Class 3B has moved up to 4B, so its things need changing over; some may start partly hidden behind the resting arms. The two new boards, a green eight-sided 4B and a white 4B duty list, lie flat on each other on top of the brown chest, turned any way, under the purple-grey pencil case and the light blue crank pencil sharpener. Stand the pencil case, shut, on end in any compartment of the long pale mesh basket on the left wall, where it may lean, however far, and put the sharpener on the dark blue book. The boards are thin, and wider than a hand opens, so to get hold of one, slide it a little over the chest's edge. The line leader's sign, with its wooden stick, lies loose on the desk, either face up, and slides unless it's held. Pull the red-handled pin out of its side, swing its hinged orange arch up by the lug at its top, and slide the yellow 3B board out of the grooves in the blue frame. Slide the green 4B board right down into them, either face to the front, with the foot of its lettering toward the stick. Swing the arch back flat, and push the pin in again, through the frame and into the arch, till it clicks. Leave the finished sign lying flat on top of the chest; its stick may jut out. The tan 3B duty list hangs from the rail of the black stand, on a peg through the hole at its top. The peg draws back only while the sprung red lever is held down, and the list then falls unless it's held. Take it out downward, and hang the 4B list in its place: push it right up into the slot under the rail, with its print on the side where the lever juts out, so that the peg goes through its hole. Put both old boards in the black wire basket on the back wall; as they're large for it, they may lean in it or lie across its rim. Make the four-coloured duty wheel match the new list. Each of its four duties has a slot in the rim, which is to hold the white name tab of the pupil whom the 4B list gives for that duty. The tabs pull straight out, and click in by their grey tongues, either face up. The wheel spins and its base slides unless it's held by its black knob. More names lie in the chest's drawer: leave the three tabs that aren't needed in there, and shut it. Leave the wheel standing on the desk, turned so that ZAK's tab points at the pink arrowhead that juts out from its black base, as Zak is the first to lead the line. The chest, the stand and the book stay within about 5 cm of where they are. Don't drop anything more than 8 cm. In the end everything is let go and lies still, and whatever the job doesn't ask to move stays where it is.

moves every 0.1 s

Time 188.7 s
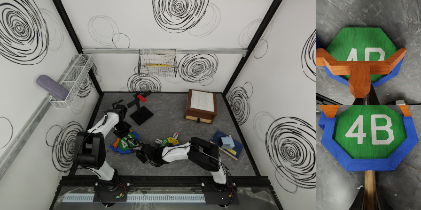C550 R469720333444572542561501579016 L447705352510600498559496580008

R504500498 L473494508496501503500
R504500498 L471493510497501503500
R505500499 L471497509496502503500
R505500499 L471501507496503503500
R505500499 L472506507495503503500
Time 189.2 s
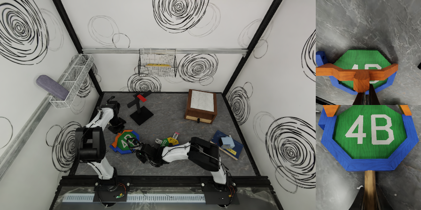C550 R469720333444572542561501579016 L438704359510600499558496582008

R504500498 L473510507496503503500
R504501498 L475514507496503503500
R504500498 L476517508497503503500
R504500498 L478519507498502503500
R504500498 L481520507498502503500
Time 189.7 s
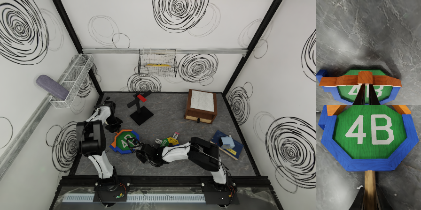C550 R469720333444572542561501579016 L431711363509599496558498581008

R504500499 L485517504499502503500
R504500499 L488516502498502502500
R504500498 L490514499498502502500
R504500498 L491516497497501502500
R504500498 L492517495497501502500
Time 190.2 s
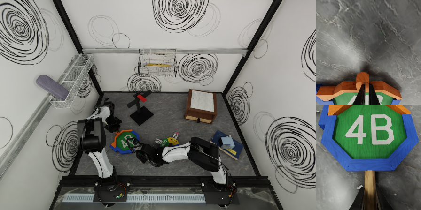C550 R470720333444572542561501579016 L428715366509600498559496581008

R504500498 L492518493496501502500
R504500498 L493515492496501502500
R504500498 L493510492496501502500
R504500498 L494507491496501502500
R503501498 L494506491496501502500
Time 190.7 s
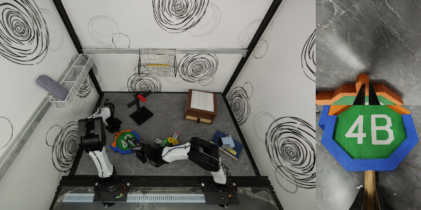C550 R470720333445572542561501579016 L428718367509600499559496580008

R503500499 L494488489496502502500
R502500499 L493470487497504501500
R502500499 L489462476500522501500
R501502499 L486459466505539500500
R501502499 L484467456506548499500
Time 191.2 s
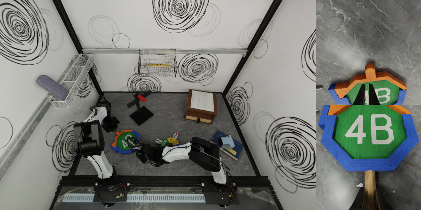C550 R470720333445573541562501579016 L425708363508600503574492567008

R501502499 L486480450504551499500
R501502499 L488493450502552500500
R500502500 L490497453503552500500
R500503500 L490498456504552500500
R500503499 L489497459505552500500
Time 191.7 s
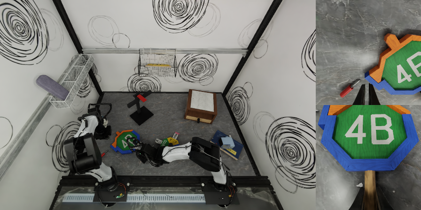C550 R470720332446573541562501579016 L417705347508600505598491516008

R500502500 L489499460505552500500
R500502500 L491500460505552500500
R500502500 L492500460506552501500
R500503500 L494499461508552502500
R500503500 L495498462509545502500
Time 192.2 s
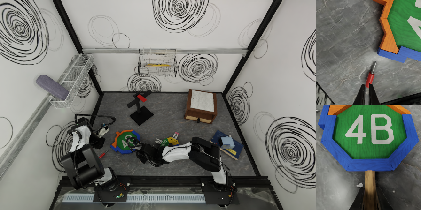C550 R470720332446573541562501579016 L410705333508599509592496461008

R500502499 L496499463510538502500
R500502499 L501499475507526500500
R500502500 L506500486504518498500
R500502500 L510500495501512497500
R500502500 L510501496500507496500
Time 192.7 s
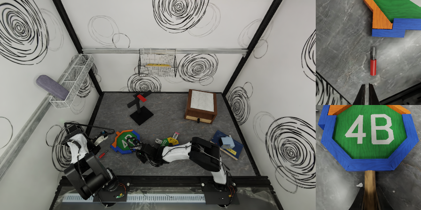C550 R470720332446573541562501579016 L407705326506599514580503440008

R500502499 L510501496500504496500
R500503499 L510501496500503496500
R500502500 L510501495499502496500
R500502500 L509501495499502496500
R500502500 L510501495499502496500
R500502500 L510501495499502496500
R500502500 L510501495499502496500
R500502500 L510501495499502496500
R500502500 L510501495499502496500
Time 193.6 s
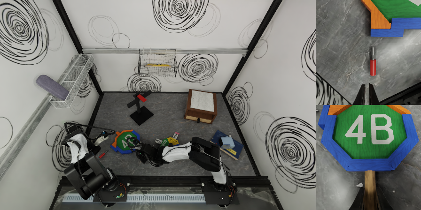C550 R470720332446573541562501579016 L408705326507599514579503439008

R500502500 L509501496499502496500
R500502499 L507500497500501497500
R500502499 L504499498
R500502499 L502499499
R500502500 L502499499
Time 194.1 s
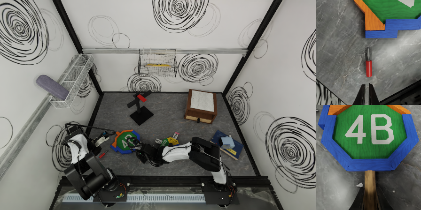C550 R470720332446573541562501579016 L409705326510599514578501437008

R500502499
R500502500
R500502500
R500502500
R500502500
R500502499
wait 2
R500502499
R500502500 L497508498493496506527
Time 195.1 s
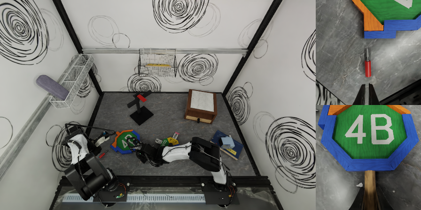C550 R470720332446573541562501579016 L410705325510599513578500437014

L495515496486493511527
L496521497482494514514
L495525499482495515500
L491526500487494513500
L489525500492494511500
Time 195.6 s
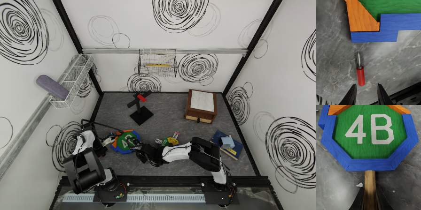C550 R470720332446573541562501579016 L413713325501600495578496437034

L487519501497494509500
L488515503499496507500
L489512504500497506500
L490513503500498505500
L491510502499498504500
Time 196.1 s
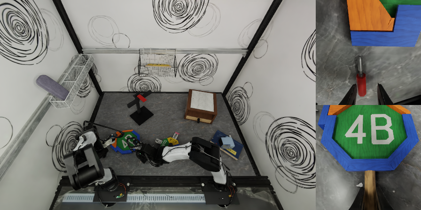C550 R470720332446573541562501579016 L412718324498600494579498439034

L492506502499498504500
L492503502499498504500
L493502502499498504500
L493502501499498504500
L493502500499498504500
L493502500499498504500
L493502500499498504500
L493501500499498504500
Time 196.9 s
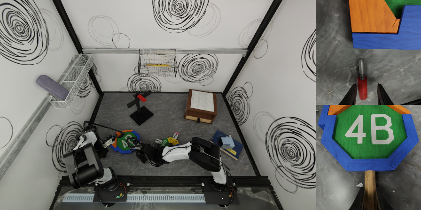C550 R470720333446573541561501579016 L412719325497600494580499440034

L493501500499498503500
L493501500499499503500
L494501500499499503500
L494501500499499503500
L494501500499499503500
L494501500499499503500
L494501500499499503500
L494501500499499504500
L494501500499499503500
L496501500
L497501500
L497501500
L497501500
L497501500
L497501500
L497501500
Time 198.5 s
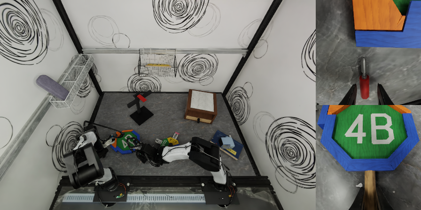C550 R470720333446573541561501579016 L411719325495600494580500440034

L498501500
L498501501
hold
hold
hold
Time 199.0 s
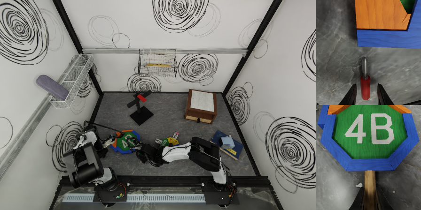C550 R470720333446573541561501579016 L410720325495600493580500440034

hold
L499501500500499500495
L498502500500499500495
L498502500500499500494
L498501499500499500494
L499501499500500500494
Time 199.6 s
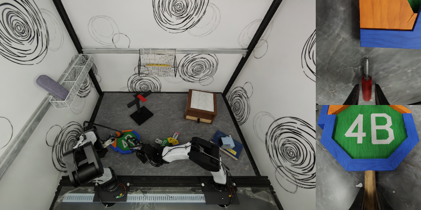C550 R470720333446573541561501579016 L410720325495600493581500441025

L500501499500500500494
L500501499500500500494
L500500499500500500494
L500501499499500500494
L500500499499500500494
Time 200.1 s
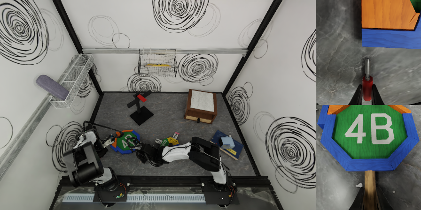C550 R470720333446573541561501579016 L409720325495600493581500441015

L500500499500500500494
L500500499500500500495
L500500499500500500495
L501500499500500500495
L501500499500500500507
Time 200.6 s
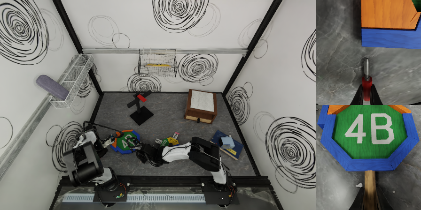C550 R470720333446573541561501579016 L409720325495600493581500441013

hold
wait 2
L504500501504502497500
L507500503507503494500
L508499504508503494500
L510500506509504493500
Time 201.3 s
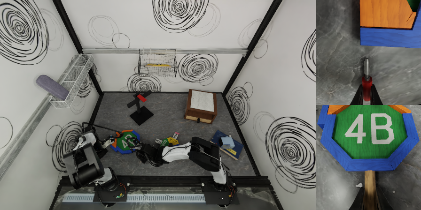C550 R470720333446573541561501579016 L410721325497600497581501441013

L511500508509505493500
L509500509507504494500
L509501510505504495500
L507500508504503496500
L506500506503503497500
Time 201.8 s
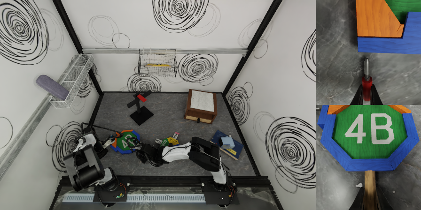C550 R470720333446573541561501579016 L411721326500600502580501440013

L505500505502502497500
L505500504502502497500
L505500504502502498500
L505500504502502498500
L505500504502502498500
L504500503502502498500
L504500503502502498500
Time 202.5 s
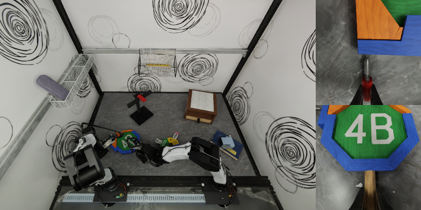C550 R470720333446573541561501579016 L412721327501600503580501440013

L504500503502502498500
L504500503501502498500
L503500503501502498500
L503500502
L503500502
L503500502
L503500502
L503500502
L503500502
L503500502
L502500502
L502500502
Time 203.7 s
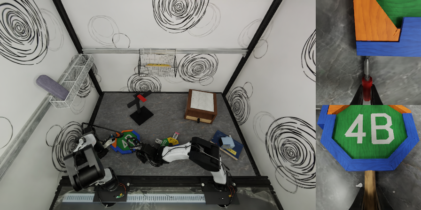C550 R470720333446573541561501579016 L412721327501600503579501439013

L502500502
L502500502
L502500502
L502500502
L502500502
L502500502
L504499502
L505498503
L506498504
L506498505
L505498505
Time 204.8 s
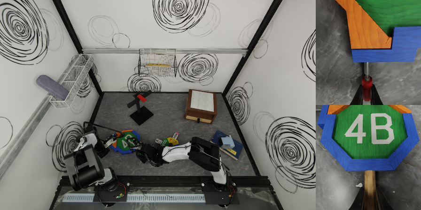C550 R470720333446573541561501579016 L414721328502600503577500437013

L504498506501497500500
L505498508501497500500
L506498509
L508498511
L508498511
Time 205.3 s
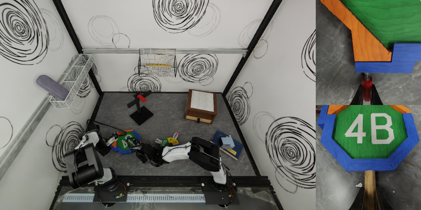C550 R470720333446573541561501579016 L416721332502600504578501437013

L507498511501498499500
L506497509502497499500
L505497509503497498500
L506497510503498498500
L505496512503498498500
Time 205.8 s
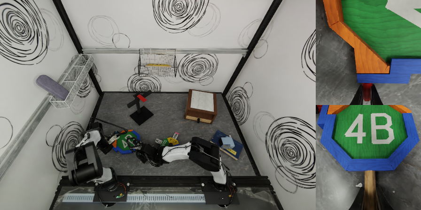C550 R471720333446573541562501579016 L419721335503600506578501437013

L506496514504498498500
L506495516505498498500
L507495518507499498500
R499499499 L507494519507499497500
R498499498 L508494521508500497500
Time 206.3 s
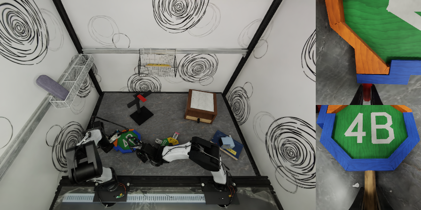C550 R471721334447574542563501578016 L420721337503600506578502437013

R498499498 L507494519507499496500
R498499498 L506494516507499496500
R497498498 L506494515507499496500
R497498498 L505494514507499496500
R497498498 L504495511505499497500
R497498498 L503495508504499498500
R497498497 L502495505503499498500
R497498497 L501496503502498499500
R497498498 L500496501501498499500
R497498498 L498497499500498500500
R497498498 L498497498
R497498498 L498497499
R497498498 L499497499
R497498498 L499497499
R497498498 L499497499
R497498498 L498497499
R497498498 L498497499
R497498498 L499497499
R497498498 L499497499
R497498498 L499497499
R497498498 L499496499
R497498498 L500497499
R497498498 L500497499
R497498498 L499497499
R497498498 L499497499
R497498499 L499497499
R498498499 L499497499
R498498499 L499497499
R497498499 L499497499
R497498499 L499497499
R498498499 L499497499
R498498499 L499497499
R497498499 L500497499
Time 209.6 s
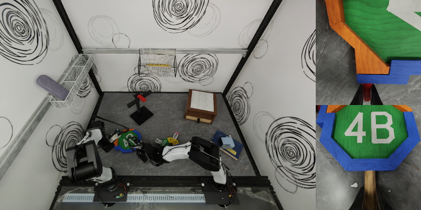C550 R472721334447574543563500578016 L420721337504600506578501437013

R498498499 L500497500
R498498498 L500497500
R498498499 L499497500
R498498499 L499496500501499500522
R498498499 L499495499501499500522
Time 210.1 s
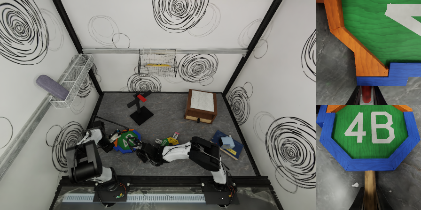C550 R471721333447574542562500579016 L421721337505600506578500438028

R498498499 L498495500501499501513
R500498502 L496495501
R501499503 L497483497499499501500
R502499504 L498473494498499501500
R502499505500503500490 L497469493498499501500
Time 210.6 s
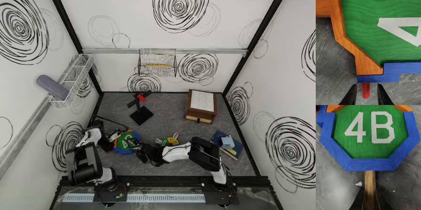C550 R471721332446574540560500580016 L422716336507600506578498438034

R503499506500504500490 L495472493
R503499506500504500490 L495477492498500502500
R503499506500504500490 L494480494
R503499506500504500490 L493482497500500503500
R503499506500504500490 L492484499
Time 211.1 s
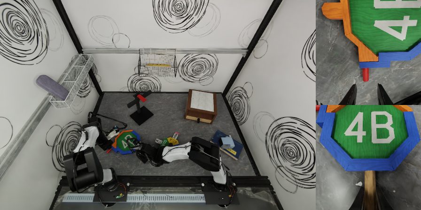C550 R471721332446574540560500580016 L421708335507600505579497438034

R503499506500504500490 L492487499501501503500
R503499506500504500490 L493487499501501503500
R503499506500504500490 L493487500502501503500
R503499506500504500490 L492487501502501503500
R502499505500503500490 L492489501502500503500
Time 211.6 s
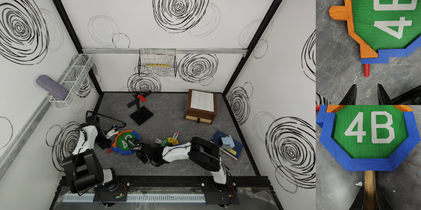C550 R471721332446574540560500580016 L421704335508599506578498438034

R502499504 L493492500501500504500
R502499504 L494494500501501504500
R502499504 L494495500501501504500
R502499504 L493496501501500504500
R502499504 L493496501501500504500
R502499504 L493496501501500504500
R502499503 L493496501501500504500
R501499502 L493496501501500504500
R501499502 L493496501501500504500
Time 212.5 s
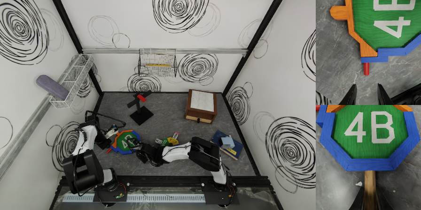C550 R471721332446574540560500580016 L421703335508599506578498438034

R501499502 L493496501501501504500
R501499502 L494497500500501503500
R501499502 L495499500
R501499502 L496500499
R501499502 L496501499
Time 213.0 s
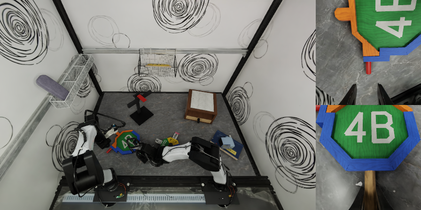C550 R471721332446574540560500580016 L420702336507599508578499437034

R501499502 L497501499
R501499502 L497501499
L497501499
L497501499
L497501499
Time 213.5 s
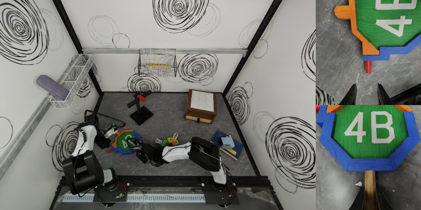C550 R471721332446574541561500579016 L420702336507600507578499437034

L497501499
L498501499
hold
hold
hold
R500498500500500500540
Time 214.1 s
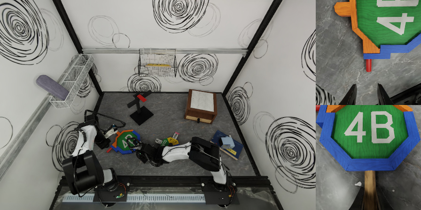C550 R471721333447574541561500579020 L419702335505600507578500437034

R500495500500500500540
R499495500501500501540
R496495498501498501523
R503479493500497500518
R509464488499496498507
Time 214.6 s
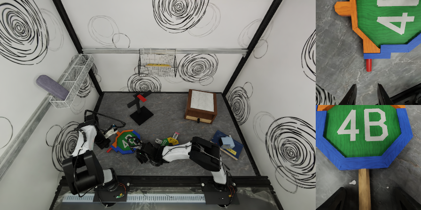C550 R474720333451576543565499576076 L419702335505600507578500437034

R513447490499497499500
R513434496500498502500
R514444510501502502500
R518460521501504501500
R523476531500506499500
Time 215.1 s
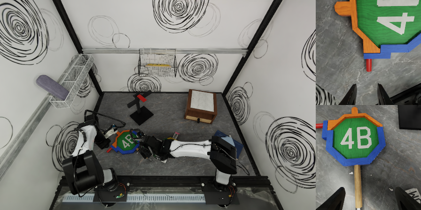C550 R481702337454577545568498573076 L419702335505600507578500437034

R517486523500504498500
R515483522500504500500
R513477524501504501500
R516473529502505502500
R511474525502503503500
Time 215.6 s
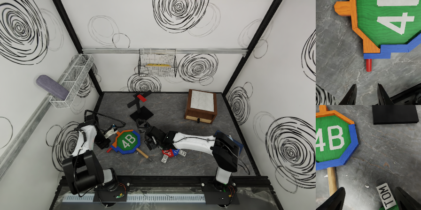C550 R492701348465580548577496564076 L419702335505600507578500437034

R512475524502503503500
R513477525502503502500
R517476530502505502500
R512477524503503502500
R513476524503503502500
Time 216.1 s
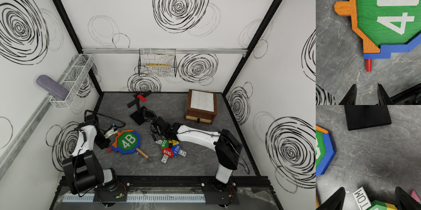C550 R501697359473582551584495554076 L419702335505600507578500437034

R514476525503503502500
R518474530503504502500
R513476525503502502500
R514477524503502501500
R515478525503502501500
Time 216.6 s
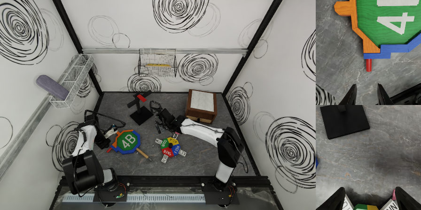C550 R510693369480582553590494544076 L419702335505600507578500437034

R519478530503503500500
R514481525503502500500
R514484525503502500500
R515487525502502499500
R520488530502503499500
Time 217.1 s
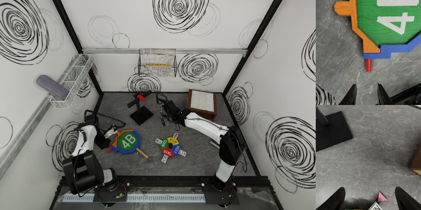C550 R520686379486581557594493533076 L419702335505600507578500437034

R515491526
R515494526501502499500
R515495527501502498500
R519493532501503499500
R515494526
